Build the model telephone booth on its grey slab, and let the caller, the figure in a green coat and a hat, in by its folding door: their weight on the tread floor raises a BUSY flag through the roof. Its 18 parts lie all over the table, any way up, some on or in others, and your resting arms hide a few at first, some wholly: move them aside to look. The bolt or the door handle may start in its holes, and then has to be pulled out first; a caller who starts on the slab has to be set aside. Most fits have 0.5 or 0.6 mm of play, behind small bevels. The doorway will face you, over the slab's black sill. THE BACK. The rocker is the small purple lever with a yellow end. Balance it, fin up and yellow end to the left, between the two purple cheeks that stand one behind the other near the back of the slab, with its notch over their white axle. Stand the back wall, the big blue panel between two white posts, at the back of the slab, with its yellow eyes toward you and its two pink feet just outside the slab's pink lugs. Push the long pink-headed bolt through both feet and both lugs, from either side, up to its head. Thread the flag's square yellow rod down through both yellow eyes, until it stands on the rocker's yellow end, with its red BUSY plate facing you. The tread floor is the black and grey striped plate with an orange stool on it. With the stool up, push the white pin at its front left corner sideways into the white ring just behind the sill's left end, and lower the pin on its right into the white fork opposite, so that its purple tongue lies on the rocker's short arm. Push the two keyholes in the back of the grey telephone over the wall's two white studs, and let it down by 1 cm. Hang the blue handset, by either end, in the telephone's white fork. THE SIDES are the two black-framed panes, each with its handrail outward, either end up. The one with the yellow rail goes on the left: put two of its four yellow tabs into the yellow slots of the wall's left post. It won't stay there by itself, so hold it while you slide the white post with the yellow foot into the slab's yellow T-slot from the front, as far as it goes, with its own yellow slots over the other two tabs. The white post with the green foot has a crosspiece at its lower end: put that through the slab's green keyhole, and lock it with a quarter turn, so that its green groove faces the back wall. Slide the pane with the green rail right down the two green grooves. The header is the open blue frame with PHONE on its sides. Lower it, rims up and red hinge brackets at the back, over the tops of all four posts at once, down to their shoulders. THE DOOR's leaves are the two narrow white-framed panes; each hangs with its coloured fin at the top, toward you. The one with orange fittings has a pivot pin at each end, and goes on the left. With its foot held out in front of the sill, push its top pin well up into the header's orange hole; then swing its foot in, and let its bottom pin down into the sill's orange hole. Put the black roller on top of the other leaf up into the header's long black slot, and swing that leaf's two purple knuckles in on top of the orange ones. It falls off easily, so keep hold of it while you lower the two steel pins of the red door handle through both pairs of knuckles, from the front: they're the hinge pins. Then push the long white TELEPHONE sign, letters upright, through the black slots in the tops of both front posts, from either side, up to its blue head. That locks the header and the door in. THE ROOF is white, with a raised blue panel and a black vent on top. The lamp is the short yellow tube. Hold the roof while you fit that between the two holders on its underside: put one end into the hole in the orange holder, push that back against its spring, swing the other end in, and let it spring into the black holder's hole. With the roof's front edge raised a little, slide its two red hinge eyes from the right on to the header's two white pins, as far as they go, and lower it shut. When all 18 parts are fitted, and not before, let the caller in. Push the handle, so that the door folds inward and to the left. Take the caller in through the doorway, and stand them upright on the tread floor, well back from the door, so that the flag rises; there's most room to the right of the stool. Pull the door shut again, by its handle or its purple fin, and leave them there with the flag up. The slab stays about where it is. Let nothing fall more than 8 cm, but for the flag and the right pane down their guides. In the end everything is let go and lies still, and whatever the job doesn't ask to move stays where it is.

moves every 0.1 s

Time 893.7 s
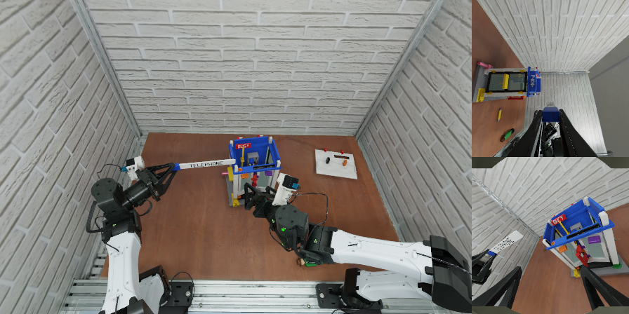C551 R521656348459517590578558525087 L456643357568499573500400498021

R506504492507500481500 L470518508506498505490
R505503493506500484500 L474518507506497504490
R506504492507500481500 L486527508503498502490
R508506491509500477500 L495534509501498501490
R507505492507500481500 L499527507
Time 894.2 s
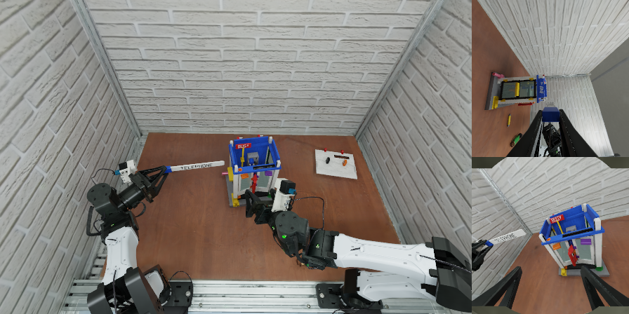C551 R523658345462518591587539529087 L448653360565498576502400496021

R508504492508500479500 L500525507499498500490
R509503491509501477500 L503521506499498500490
R510505489510500473500 L507523507498498499490
R511505489510500470500 L508524508496497498490
R513505490510500469500 L513519505497499499490
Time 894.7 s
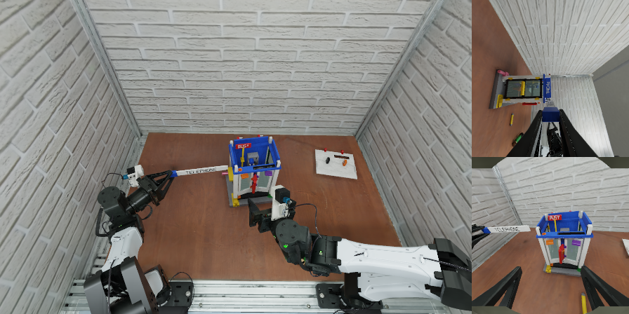C551 R526659341465519592594511533087 L451660362566499575500400499021

R513505490511501469500 L516514503497500499490
R514506490511501469500 L511511502
R514506490511501468500 L505509502
R514503490511501469500 L499507502
R514501490510501470500 L499506502
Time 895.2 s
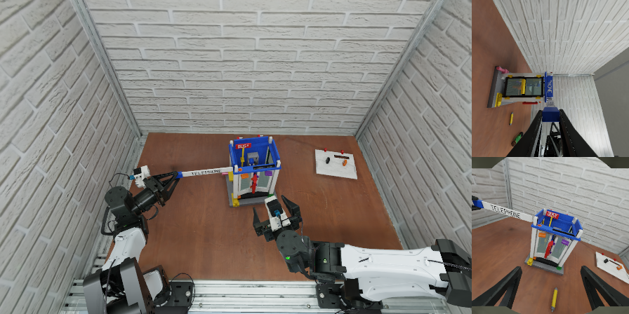C551 R530661337471518594591474533088 L455662362567500574500400500021

R511501494508501477500 L499506501
R510501494507501479500 L500506501
R509502494506500481500 L500505500
R508501493506500481500 L500503500
R506500495505500486500
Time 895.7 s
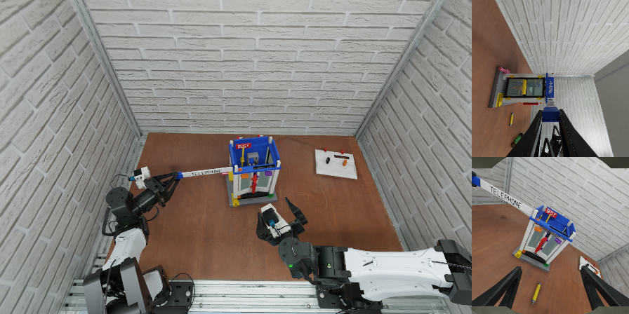C551 R533661335474517595582452531088 L455663362566500575499400501021

R506501495505500487500
R505502495504500487500
R504501494504500490500
R502500495503499492500
R501500496502499495500
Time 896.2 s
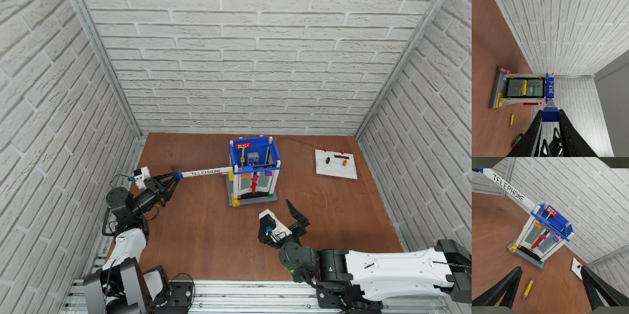C551 R534662333475516595575441530088 L455663362566500575499400501021

R501499498501500497500
hold
hold
R500499499
R500498499
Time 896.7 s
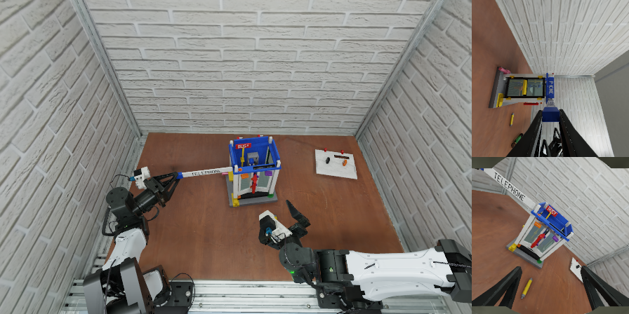C551 R535662333475516596574440529088 L455663362566500575499400501021

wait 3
R499498500
R499498500
R499498500
R499498500
R499498500
R499498500
hold
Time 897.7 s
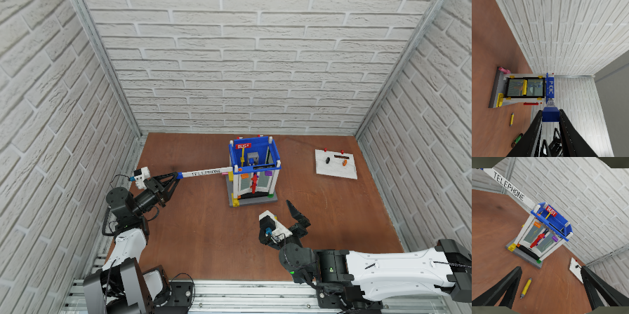C551 R535662332476516596574439529088 L455663362566501575499400501021

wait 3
L501500500
L502500500501500501490
L502500501
L502500501
hold
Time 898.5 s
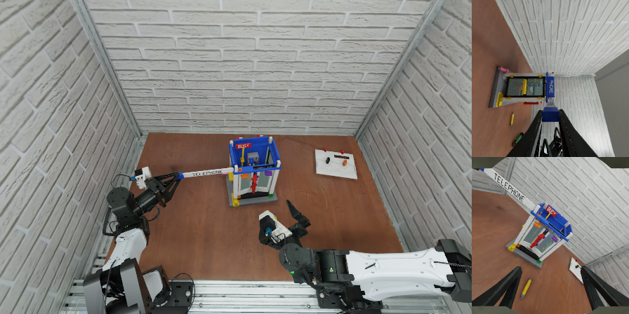C551 R535662332476516596574439529088 L456663362566501575500400501021

L501500501
hold
hold
hold
hold
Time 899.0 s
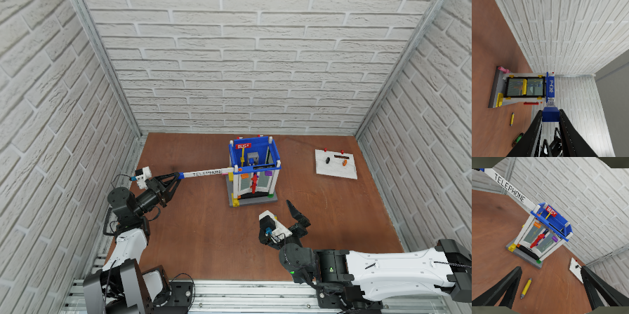C551 R535662332476516596574439529088 L456663362566501575500400501021

hold
hold
hold
hold
L500500501
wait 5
L500500501500499500490
hold
L501500501
hold
